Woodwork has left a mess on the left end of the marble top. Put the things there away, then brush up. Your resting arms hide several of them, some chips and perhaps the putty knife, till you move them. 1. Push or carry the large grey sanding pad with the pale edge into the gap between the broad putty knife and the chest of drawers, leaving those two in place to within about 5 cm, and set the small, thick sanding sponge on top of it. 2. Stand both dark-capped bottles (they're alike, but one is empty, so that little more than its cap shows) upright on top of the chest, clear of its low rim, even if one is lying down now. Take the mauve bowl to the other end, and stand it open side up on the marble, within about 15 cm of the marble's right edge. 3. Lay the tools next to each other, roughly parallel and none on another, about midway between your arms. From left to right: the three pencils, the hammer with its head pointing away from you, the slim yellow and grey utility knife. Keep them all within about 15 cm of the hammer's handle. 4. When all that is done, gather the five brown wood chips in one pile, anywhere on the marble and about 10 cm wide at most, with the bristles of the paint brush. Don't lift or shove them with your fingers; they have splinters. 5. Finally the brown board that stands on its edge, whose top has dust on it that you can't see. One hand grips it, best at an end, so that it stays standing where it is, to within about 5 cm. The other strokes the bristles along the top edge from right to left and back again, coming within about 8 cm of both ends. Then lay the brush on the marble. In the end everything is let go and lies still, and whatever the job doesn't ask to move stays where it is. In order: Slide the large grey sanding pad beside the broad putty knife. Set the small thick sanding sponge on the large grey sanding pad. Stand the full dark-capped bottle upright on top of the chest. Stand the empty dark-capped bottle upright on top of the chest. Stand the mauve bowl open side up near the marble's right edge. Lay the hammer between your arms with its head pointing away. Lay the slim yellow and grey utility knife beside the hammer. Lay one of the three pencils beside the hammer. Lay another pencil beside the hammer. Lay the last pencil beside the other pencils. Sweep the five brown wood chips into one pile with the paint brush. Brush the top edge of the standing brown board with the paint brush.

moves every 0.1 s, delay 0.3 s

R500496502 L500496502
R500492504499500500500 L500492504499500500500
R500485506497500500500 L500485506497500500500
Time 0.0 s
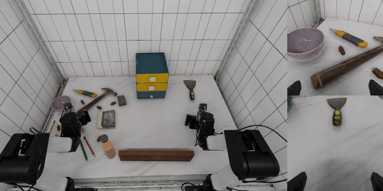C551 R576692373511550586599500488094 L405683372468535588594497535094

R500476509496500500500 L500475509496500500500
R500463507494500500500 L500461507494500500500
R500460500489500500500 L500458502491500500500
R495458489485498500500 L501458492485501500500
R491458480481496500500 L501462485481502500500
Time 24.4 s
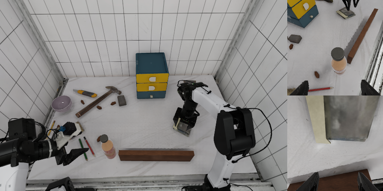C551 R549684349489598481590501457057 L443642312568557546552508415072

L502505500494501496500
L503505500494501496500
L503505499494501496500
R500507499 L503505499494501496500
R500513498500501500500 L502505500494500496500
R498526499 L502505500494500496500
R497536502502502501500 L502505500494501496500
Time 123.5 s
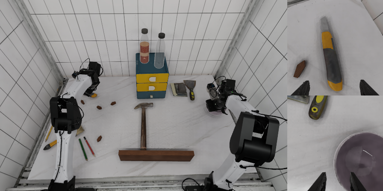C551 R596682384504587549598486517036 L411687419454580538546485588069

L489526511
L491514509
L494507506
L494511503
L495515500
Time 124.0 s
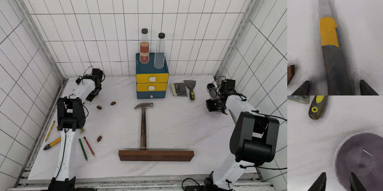C551 R596682384504587549598486517036 L409700421452581534545489589069

L496519498497501499500
L496522497496501498500
L496526496496501497500
L496529496495501497500
L496529495495502497460
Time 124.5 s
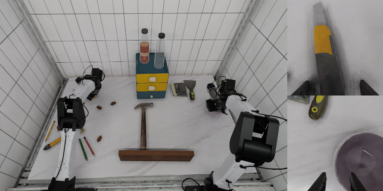C551 R596682384504587549598486517036 L408700423451579537545487588069

L497529493494502497460
L498528493494502497460
L502526493494502496468
L503526492493502496470
L503526492493502496470
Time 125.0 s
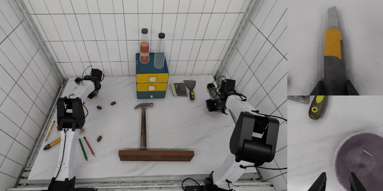C551 R596682384504587549598486517036 L406701424449577538544486589032

L503526492493502496470
L502514492494502496490
L502503492495502496490
L503489493497502496490
L503475494499502496490
L503466494499502496490
L504458495501503495490
L503456496502502496490
L502453499504502498490
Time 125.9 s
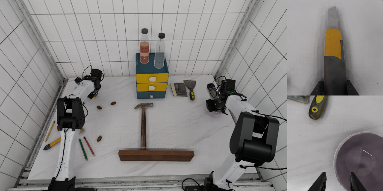C551 R596682384504587549598486517036 L406701423450578537545487589031

L501454502506501499490
L500455503506501499490
L500458504507501499490
L500459504507501499490
L500460504507501499490
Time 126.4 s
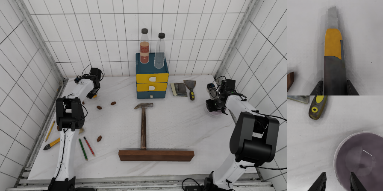C551 R596682384504587549598486517036 L407699421452581534545489589031

L500461504506501499490
L500462504506501499490
L500463504506501499490
L500463504506501499490
L500463504506501499490
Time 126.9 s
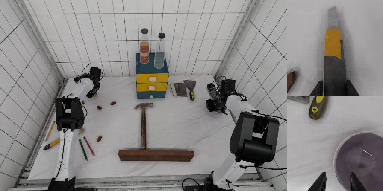C551 R596682384504587549598486517036 L407698421452581535545489588031

L500463504506501499490
L499463504506501499490
L499463504506501499490
L499465504506500500490
L499469504506500500490
L499473503505500500490
L498474502504500500490
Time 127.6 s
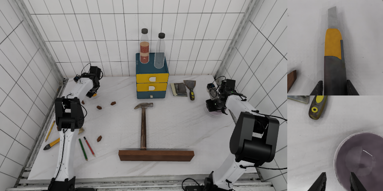C551 R596682384504587549598486517036 L407695421453581536545487588031

L498474502504500500490
L499474502504500500490
L499475503505500500490
L498475503505500500490
L498476503505500500490
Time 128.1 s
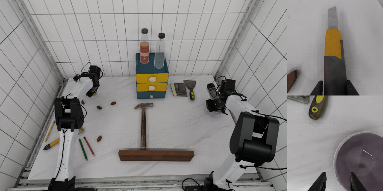C551 R596682384504587549598486517036 L407695421453581536545487588031

L499476503505500500490
L498476503505500500490
L498476503505500500490
L509469503506503500490
L520463503508505500490
L542461496507511499490
L563461490506515499490
L586464479505521499490
L598467471504524499490
L597472459503525498490
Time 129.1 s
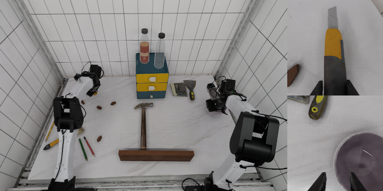C551 R596682384504587549598486517036 L415690419455580540550486585031

L591473454504525498490
L583477447504525498490
L580480445504525498490
L582485445504526498490
L584491445504527498490
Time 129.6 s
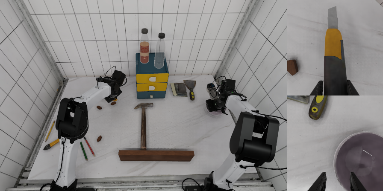C551 R596682384504587549598486517036 L454685400471581550575487564031

L584498445503528498490
L584503445502528498490
L580509444501527499490
L577514441500527500490
L565517443500525500490
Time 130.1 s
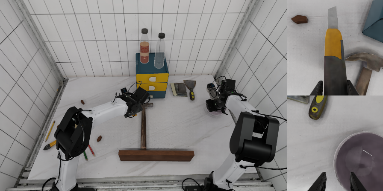C551 R596682384504587549598486517036 L491687373493582557595488530031

L554521447500522501490
L533530465499515501490
L519536480500510501490
L507533494500505501490
L502526500
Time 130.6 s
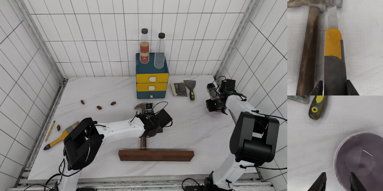C551 R596682384504587549598486517036 L515693351511582557599487500031

L504517502
L504514502
L503516501
L501519500
L501507500
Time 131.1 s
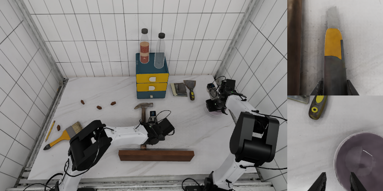C551 R596682384504587549598486517036 L516699351512582557599487499031

L501495500500502500490
L501488499500501500520
L501482499500501500520
L496462494500500500518
L492443491
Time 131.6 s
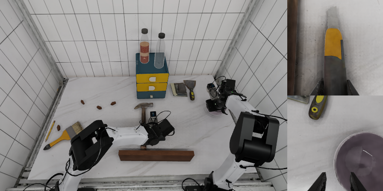C551 R596682384504587549598486517036 L516700351512581557599486499041

L458440499497494501495
L427447508493488502495
L400465508488484504491
L383484504484482507494
L384495487481482507491
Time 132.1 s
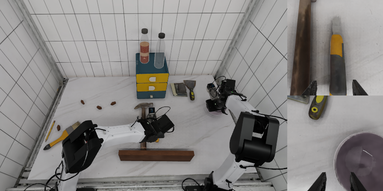C551 R596682384504587549598486517036 L510684351511581557599485502046

L392496474481484505494
L398495461481483502490
L401496452481482501493
L409499443480481499494
L416503437480481498500
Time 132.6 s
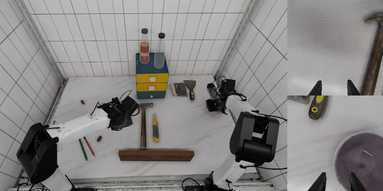C551 R596682384504587549598486517036 L464677352492590542594493533031

L437514440482485498500
L454522447484489498500
L476526464488495499500
L490525479492499499500
L498516490496501499500
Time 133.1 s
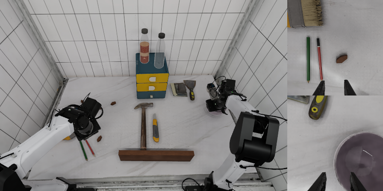C551 R596682384504587549598486517036 L431677334485596523580498560026

L500508495498502498500
L501503497
L500503497
L500503496
L500503495
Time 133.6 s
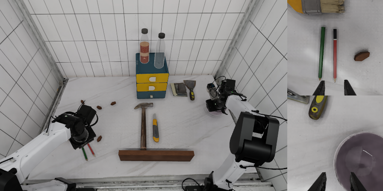C551 R596682384504587549598486517036 L429683329485597517579501561026

L500503495
L500503495
L500503495
L500503495
L500503495
L499503495
L499502496
L499501497
L500500498
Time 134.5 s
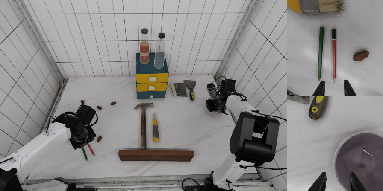C551 R596682384504587549598486517036 L429684329486598517580501560026

L499500498
L499500498
L499500498
L499500498
L499499498
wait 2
L500504499
L499509499
L498521501
L498529504501499500500
L499533507
L500534510
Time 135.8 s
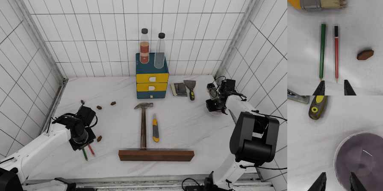C551 R596682384504587549598486517036 L429687327486598515580502560026

L501526511
L501519512503500500500
L502514511503500500500
L501513509
L500513506
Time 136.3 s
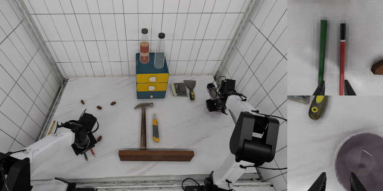C551 R596682384504587549598486517036 L427698327486598514579503561026

L499513505
L499513504
L499513504
L499512503501500500475
L499512503501500500475
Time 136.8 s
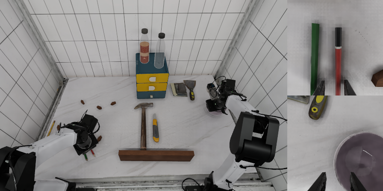C551 R596682384504587549598486517036 L428702329486598515579502561026

L499512501500500500491
L500512501499500500495
L500512501499500500495
L500512501500499500495
L500504502
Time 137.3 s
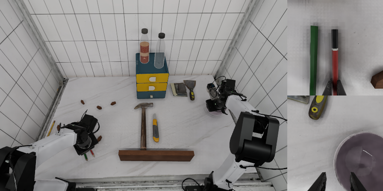C551 R596682384504587549598486517036 L428702329486598517580501560006

L500497503
L500486502
L500474502
L500467503
L500466503
L499475498
L499482496
L499489497
L500491499
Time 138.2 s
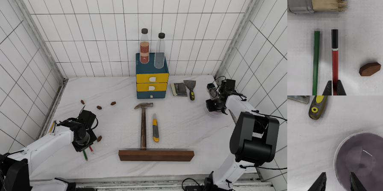C551 R596682384504587549598486517036 L428693331487597519580499561006

L501493501
L501493503
L502493504
L502493505
L502493505
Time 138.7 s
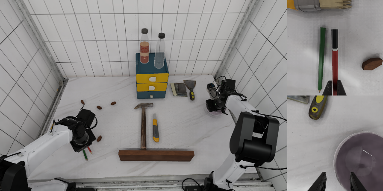C551 R596682384504587549598486517036 L427691329486598515580502561006

L502493505
L502493505
L502493505
L502494504
L501497502
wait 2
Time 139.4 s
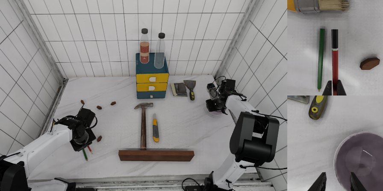C551 R596682384504587549598486517036 L428690330486598517580501561006

hold
L506499504499503500495
L512498509499506500495
L526495521499511500495
L538496530498515501495
L555497539497521501495
L566498543498524501495
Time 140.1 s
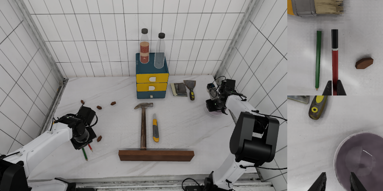C551 R596682384504587549598486517036 L432688334487598518583500556006

L575504540498526501495
L579509535498527501495
L580516526497526502495
L580520519497526502495
L572524512498523502495
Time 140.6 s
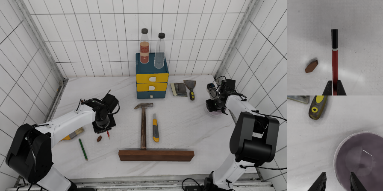C551 R596682384504587549598486517036 L458686351493597521595500531006

L564526508499520501495
L540535502499514502495
L520543497498509503495
L506540497498505502495
L501535498498503502495
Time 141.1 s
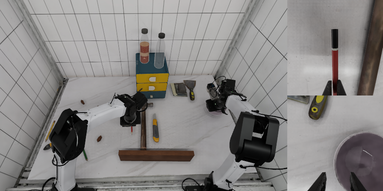C551 R596682384504587549598486517036 L486692358499598522600500503006

L500530499498502502495
L501527499
L499528498
L498529496498502502495
L498518497498502502507
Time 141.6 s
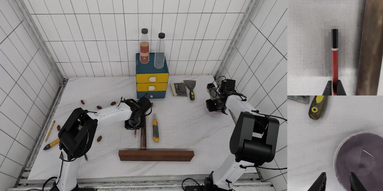C551 R596682384504587549598486517036 L488699358499598522600500501006

L499506498499502501500
L500497499500502500517
L501491499500501500516
L501475498500501500510
L501460498
